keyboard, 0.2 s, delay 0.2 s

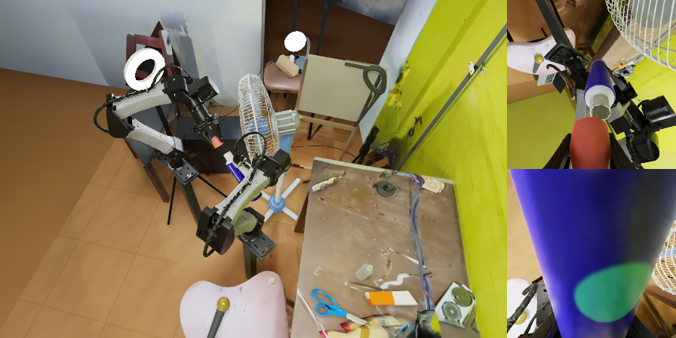R -24 962 543, -41 84 36, 70 3 71, 49. L -135 858 659, 50 61 -62, 86 -44 25, 34. Camera 1127, 0 85 53, 100 0 0

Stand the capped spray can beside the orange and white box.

R> a2 f5 k1 j1 x43 L> d3 f3 s4 x34
